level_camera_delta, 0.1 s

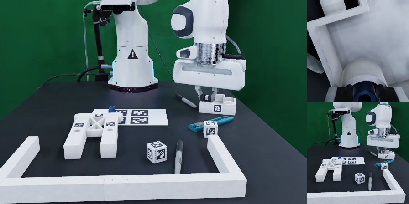R 155 236 800, 1 100 0, 87 -1 -49, 14. Camera 279, 0 30 95, 100 -1 0

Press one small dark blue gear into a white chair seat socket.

R502522493500500501497
